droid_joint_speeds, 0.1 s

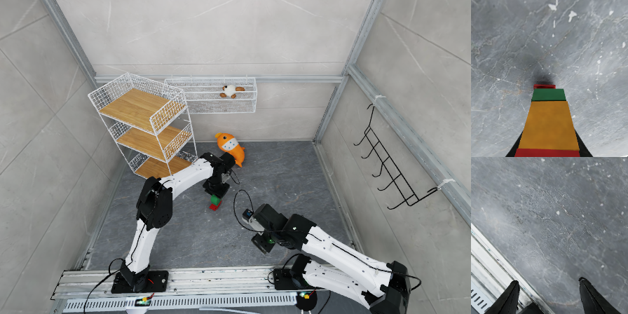R joints 50 51 41 -58 1 0, 126 -151 126, 25 29 -92, 77 -64 1, 58. L joints -41 128 111 -73 0 -10, 328 22 84, 0 0 -100, -51 -86 0, 32. Camera -135 -50 904, 65 -1 -76, -2 -100 0

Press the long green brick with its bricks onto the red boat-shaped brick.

[0.00, 0.00, 0.00, 0.00, 0.00, 0.00, 0.33, 0.00, -0.01, -0.02, 0.01, 0.00, 0.00, 1.00]
